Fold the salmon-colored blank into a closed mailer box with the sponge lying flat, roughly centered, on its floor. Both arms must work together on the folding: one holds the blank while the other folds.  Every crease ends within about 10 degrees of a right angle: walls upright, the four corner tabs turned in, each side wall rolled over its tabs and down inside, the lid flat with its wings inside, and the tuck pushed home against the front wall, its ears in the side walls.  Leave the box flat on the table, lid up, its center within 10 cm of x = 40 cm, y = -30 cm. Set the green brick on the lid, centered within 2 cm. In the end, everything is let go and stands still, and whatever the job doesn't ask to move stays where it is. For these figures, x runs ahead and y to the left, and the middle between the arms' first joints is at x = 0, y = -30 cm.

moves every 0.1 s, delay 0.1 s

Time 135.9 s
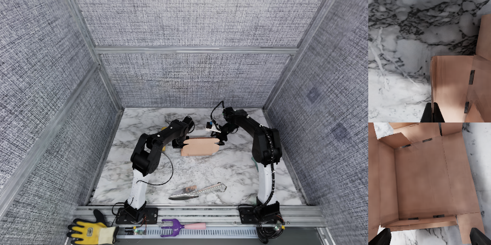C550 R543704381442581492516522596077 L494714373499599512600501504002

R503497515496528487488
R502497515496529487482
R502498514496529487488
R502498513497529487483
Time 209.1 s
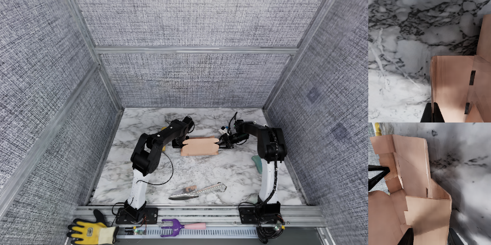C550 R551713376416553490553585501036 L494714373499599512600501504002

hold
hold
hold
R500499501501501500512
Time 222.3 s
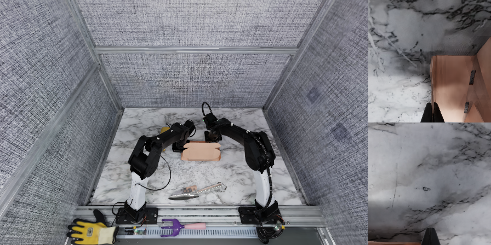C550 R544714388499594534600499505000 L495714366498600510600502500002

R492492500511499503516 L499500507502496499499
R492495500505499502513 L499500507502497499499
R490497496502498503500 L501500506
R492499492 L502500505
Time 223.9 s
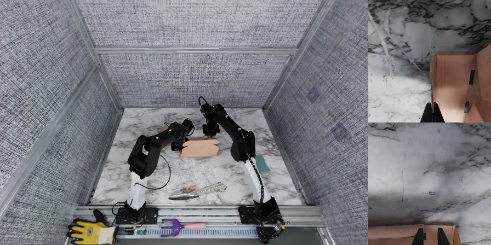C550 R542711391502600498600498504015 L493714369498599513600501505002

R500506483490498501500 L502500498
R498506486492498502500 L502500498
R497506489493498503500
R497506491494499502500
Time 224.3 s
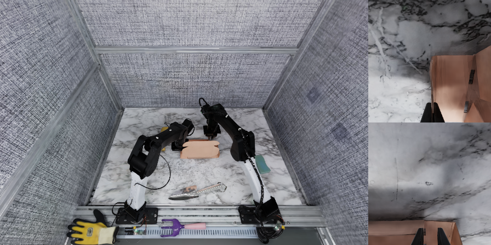C550 R542711387500600492600500505015 L494714369500599513600500502002

R501506497 L497500498
R503505504 L494501496498498502499
R503501509504500499500 L493501494497498503499
R502496511506500499500 L492501494497498503499
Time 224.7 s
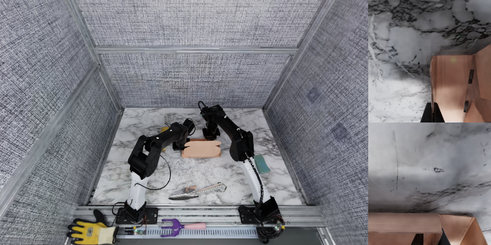C550 R541713383500599484600501505015 L496714370501599515600498503002

R502495511506500499500 L493501494497499503499
R502495509505500500500 L493501494497499503499
R503495507504500499500 L494501495497500503499
R503495506503501499500 L495501497
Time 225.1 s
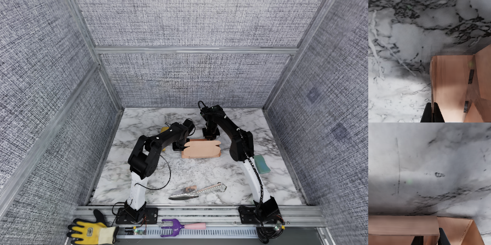C550 R541713385499599486600501506015 L495714369500599513600499504002

R503495504 L496501498
R502495503 L497502498
R502498500 L498502498
R502499499 L498502499
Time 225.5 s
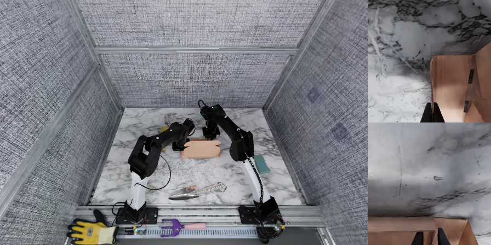C550 R541713386500599488600501506015 L495714369499599512600500504002

R501499499
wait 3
R502499492497500500500
R503498486496500500500
R504498482494500500500
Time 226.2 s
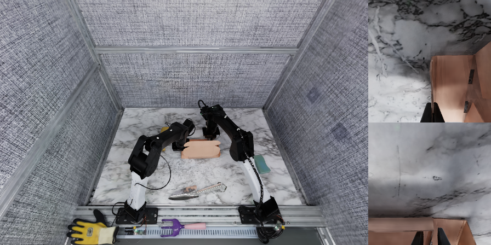C550 R542714384501599486600499506015 L494714369499599512600501504002

R501494488497500501500
R498492495
R497493497
R497495498500500503484
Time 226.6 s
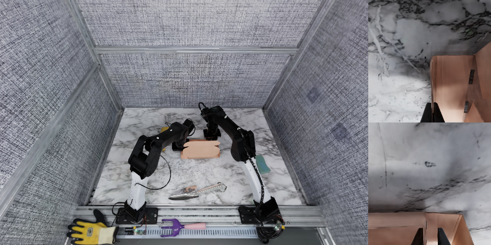C550 R543713382503599484600498506015 L494714368498599512600501504002

R497496498499500503484
R498496498499500502495
R499496497
R499496498
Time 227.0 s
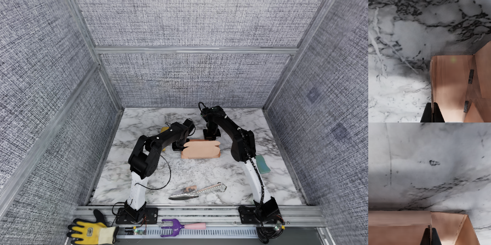C550 R542713381501599484600500506001 L495714369499599512600501503002

R499497498
R500496498
R500497499
R500498497508500501499
R500500495516500502499
R500501495523500502499
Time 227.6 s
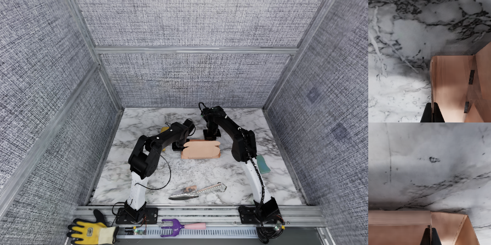C550 R543713378500599486600501506001 L495714367499599511600501501002

R498502504529500502499 L497500504502497500499
R496508507530501501499 L496500506502496500499
R497513507529502501499 L496500506502496500499
R497511509521502500514 L497500506502496500499
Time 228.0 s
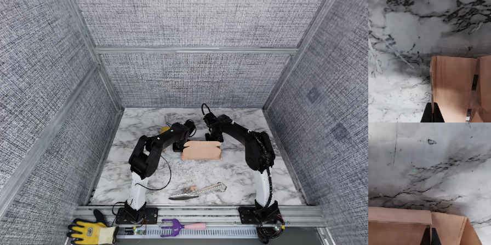C550 R544712376497599514600502508001 L495714367499599510600501499002

R497509510513502500513 L497500505502496500499
R497507510507502499510 L497499505502497500499
R498507512506502500500
R498507510505502499500 L505499498500504499499
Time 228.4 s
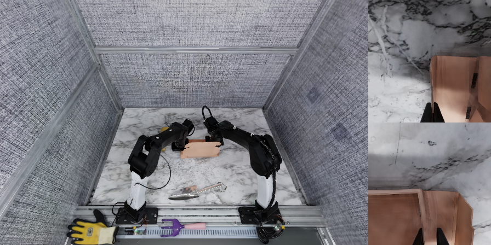C550 R543712376497598520600501507013 L493714369498599512600501507002

R498507509505501499500 L506499498500505499499
R499507506497501499500 L506499497500505499499
R499506503488500499500 L505499498500504499499
R499505502480500498500 L504499498500504499499
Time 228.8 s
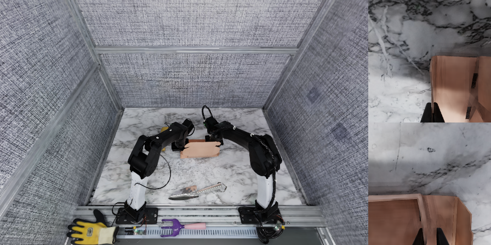C550 R543712378498598521600500507013 L493714369498599512600501507002

R499507497475500498500 L503499499
R505510489470500498500 L503499499
R507511481467499497500 L503499498
R507510479473498498500 L502499498
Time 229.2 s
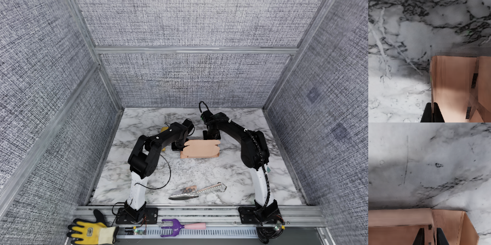C550 R541711383499600504600501505013 L493714369498599512600501504002

R507509477480498498500 L502499498
R507507476485498499500 L502499498
R504506483490499500500 L502499498
R502507490493499501500 L502499499
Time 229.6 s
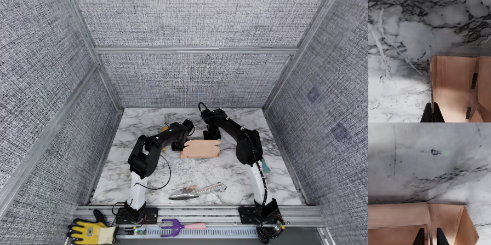C550 R542712379501600492600500505013 L493714369498599513600501504002

R502507492494499501500 L502499499
R502507493495499500500 L502499499
R502507495496499500500 L502499499
R501506497497500499500 L501499499
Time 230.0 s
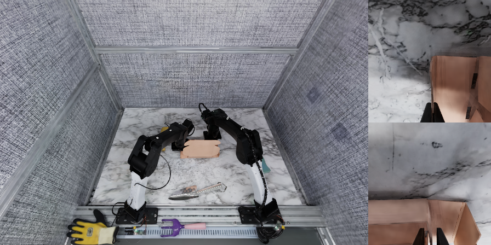C550 R542713378500599489600501506013 L493714369498599513600501504002

R501504499
hold
R500498502
R499497503
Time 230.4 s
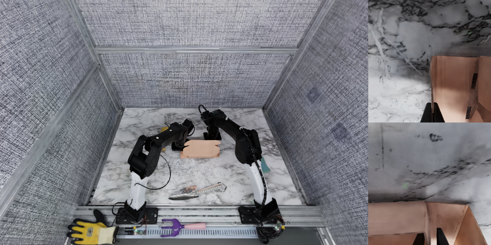C550 R543714377501599486600500506013 L494714369498599513600501504002

R499497502
R499497502
hold
hold
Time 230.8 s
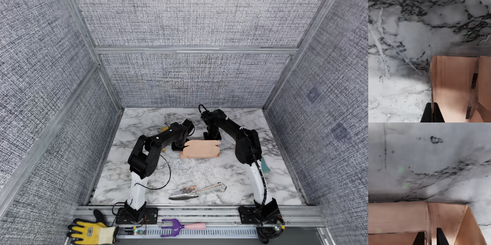C550 R542714377501599487600500506013 L494714369498599513600501504002

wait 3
R498499500
R495498501
R496499501500500501487
R498501500500500500487
R500504498
R501505498
